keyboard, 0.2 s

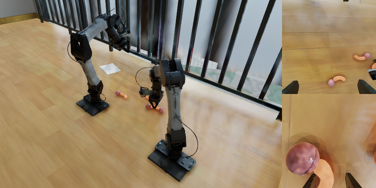R 104 767 950, 0 100 0, 41 0 91, 45. L -109 503 1208, 44 86 24, 69 -16 -70, 87. Camera 788, 1 58 81, 100 -1 0

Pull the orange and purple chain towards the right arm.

R> x1 L> d7 f6 s3 k1 e1 l2 x1
